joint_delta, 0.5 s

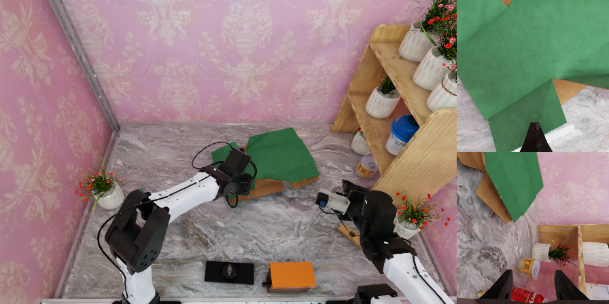R joints 5 47 22 4 2 -76, 314 -282 167, 92 5 -39, 39 -19 90, 46. L joints -38 105 75 -25 -3 -25, 373 25 100, 47 -31 -82, -27 -94 20, 0. Camera -117 69 891, 62 0 -78, 0 -100 0

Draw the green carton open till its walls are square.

R541753487797410377499 L602461418552671437500
